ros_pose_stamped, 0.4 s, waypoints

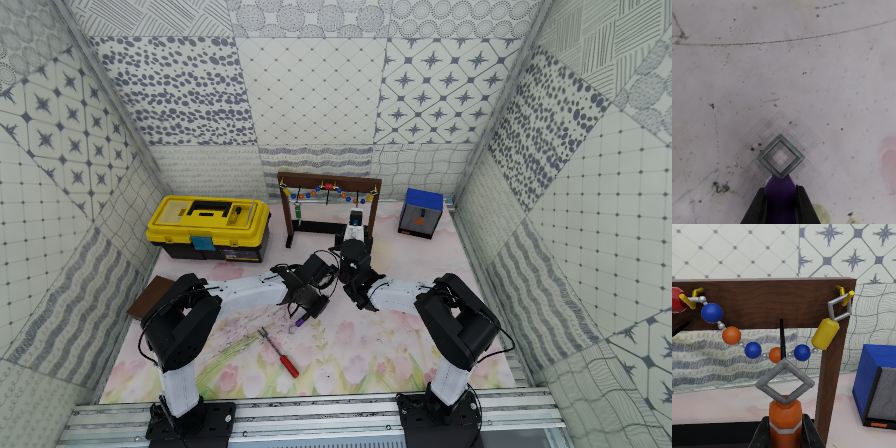R 443 -118 237, 99 -15 -1, -15 -99 0, 15. L 283 -4 40, 21 -29 -94, -71 -70 5, 16. Camera -97 -28 876, 64 -4 -77, -4 -100 2
right_pose: {position: {x: 0.4431, y: -0.1177, z: 0.2365}, orientation: {x: 0.709, y: -0.056, z: 0.701, w: 0.054}}
right_gripper: {position: 0.0152}
left_pose: {position: {x: 0.2830, y: -0.0042, z: 0.0401}, orientation: {x: 0.909, y: -0.377, z: 0.154, w: 0.093}}
left_gripper: {position: 0.0161}

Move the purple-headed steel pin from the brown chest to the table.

right_pose: {position: {x: 0.4430, y: -0.1177, z: 0.2366}, orientation: {x: 0.709, y: -0.056, z: 0.701, w: 0.054}}
right_gripper: {position: 0.0000}
left_pose: {position: {x: 0.2864, y: -0.0133, z: 0.0250}, orientation: {x: 0.910, y: -0.369, z: 0.166, w: 0.090}}
left_gripper: {position: 0.0014}
